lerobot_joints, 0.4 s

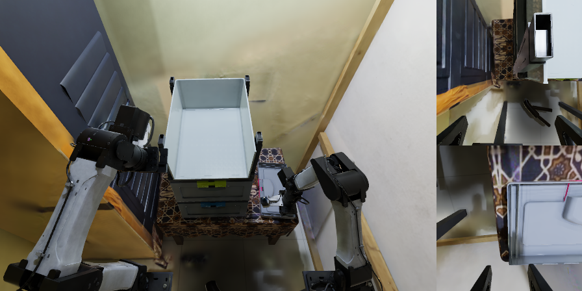R joints 14 132 58 -15 -3 -73, 316 -229 115, 1 6 -100, 100 -6 0, 40. L joints -15 78 98 -84 -8 -14, 277 267 558, 45 2 -89, 1 -100 -2, 95. Camera -94 55 1103, 62 1 -78, 0 -100 -1
{"right_j1.pos": 14.4, "right_j2.pos": 131.7, "right_j3.pos": 58.2, "right_j4.pos": -15.1, "right_j5.pos": -3.1, "right_j6.pos": -72.6, "right_grip.pos": 43, "left_j1.pos": -15.4, "left_j2.pos": 78.0, "left_j3.pos": 97.6, "left_j4.pos": -83.8, "left_j5.pos": -7.7, "left_j6.pos": -14.0, "left_grip.pos": 100}

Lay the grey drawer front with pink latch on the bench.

{"right_j1.pos": 11.1, "right_j2.pos": 110.0, "right_j3.pos": 50.1, "right_j4.pos": -29.8, "right_j5.pos": -3.0, "right_j6.pos": -75.8, "right_grip.pos": 69, "left_j1.pos": -15.4, "left_j2.pos": 78.0, "left_j3.pos": 97.6, "left_j4.pos": -83.8, "left_j5.pos": -7.7, "left_j6.pos": -14.0, "left_grip.pos": 100}
